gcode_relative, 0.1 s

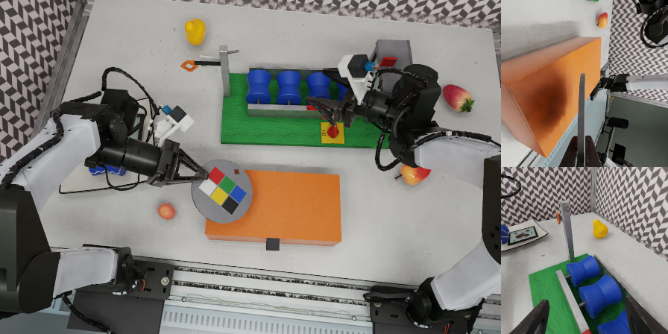R 407 -61 155, 40 89 -20, 91 -41 1, 70. L 192 155 150, -6 -90 -43, -4 -42 90, 5. Camera -11 50 799, 33 2 -94, 10 -99 1

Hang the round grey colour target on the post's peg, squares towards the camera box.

T1 G91 G1 X0.0 Y0.0 Z0.0 A0.0 B0.0 C0.0 S70.5
T2 G91 G1 X8.5 Y-1.5 Z12.2 A1.9 B-2.6 C1.7 S0.0
